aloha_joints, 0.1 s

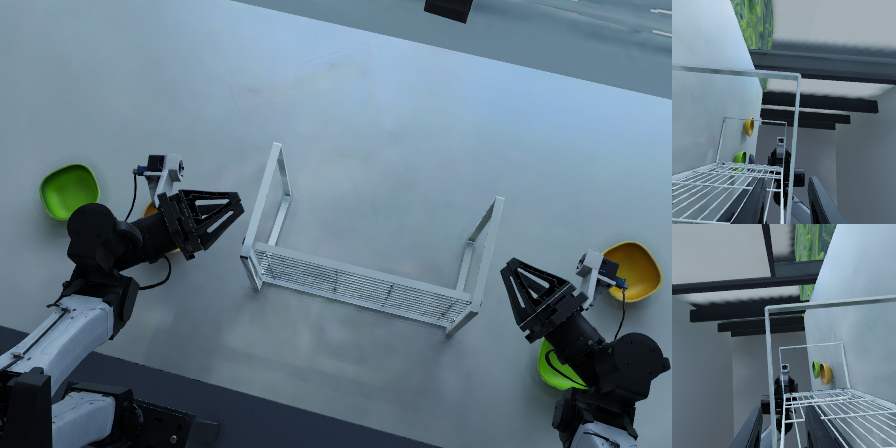R joints -4 78 22 52 -56 90, 330 -194 199, 61 79 -4, -8 1 -100, 32. L joints 6 75 22 50 58 -91, 325 201 207, 62 -79 -4, 8 1 100, 32. Camera 59 -15 1057, 31 8 -95, 25 -97 0
[0.107, 1.315, 0.383, 0.866, 1.011, -1.592, 0.34, -0.070, 1.359, 0.387, 0.903, -0.981, 1.574, 0.34]

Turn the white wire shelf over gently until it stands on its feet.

[0.106, 1.327, 0.374, 0.954, 0.974, -1.576, 0.35, -0.066, 1.355, 0.388, 0.975, -0.952, 1.571, 0.35]
